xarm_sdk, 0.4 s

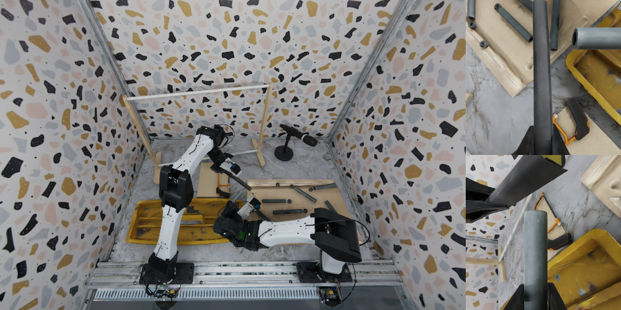R 235 59 129, 89 17 -42, -27 -54 -80, 19. L 370 58 157, -22 -50 -84, -73 66 -20, 14. Camera -125 66 894, 64 -2 -77, -1 -100 1
right.set_servo_cartesian([235.4, 58.9, 128.8, -117.7, -25.9, -66.1])
right.set_gripper_position(172)
left.set_servo_cartesian([369.6, 58.0, 157.2, -166.2, -30.6, -139.3])
left.set_gripper_position(130)

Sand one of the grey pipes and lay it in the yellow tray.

right.set_servo_cartesian([235.4, 61.4, 133.5, -116.8, -24.9, -66.6])
right.set_gripper_position(0)
left.set_servo_cartesian([370.2, 58.0, 157.1, -166.4, -30.7, -139.4])
left.set_gripper_position(0)
